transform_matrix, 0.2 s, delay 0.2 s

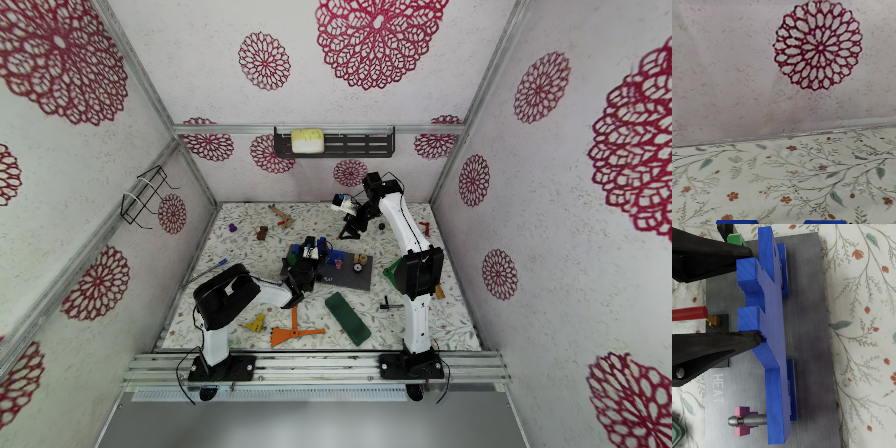R 403 -97 235, 5 62 -78, 96 -24 -13, 86. L 392 5 172, 98 -18 0, -18 -98 -1, 50. Camera -118 -61 887, 64 -1 -77, -1 -100 0
right matrix: 0.269 0.962 0.050 0.403 0.745 -0.240 0.622 -0.097 0.611 -0.130 -0.781 0.235; gripper: 0.086
left matrix: -0.002 -0.180 0.984 0.392 -0.008 -0.984 -0.180 0.005 1.000 -0.008 0.000 0.172; gripper: 0.050

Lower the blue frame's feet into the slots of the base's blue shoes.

right matrix: 0.270 0.962 0.051 0.403 0.745 -0.242 0.622 -0.097 0.611 -0.130 -0.781 0.234
left matrix: 0.008 -0.180 0.984 0.394 -0.008 -0.984 -0.180 0.005 1.000 -0.006 -0.009 0.162; gripper: 0.008
